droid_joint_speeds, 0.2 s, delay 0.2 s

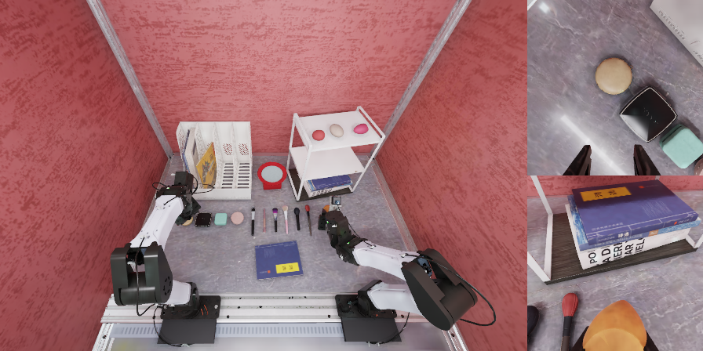R joints 29 76 21 24 29 17, 333 -219 97, 89 -8 -45, -8 -100 1, 31. L joints 3 83 63 -55 -13 -41, 300 361 127, 24 25 -94, 72 -69 0, 32. Camera -110 58 884, 63 -1 -78, -1 -100 0

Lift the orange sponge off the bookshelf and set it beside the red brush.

[0.00, 0.75, -0.08, 0.62, -0.03, 0.00, 0.78, 0.00, 0.00, 0.00, 0.00, 0.00, 0.00, 0.65]
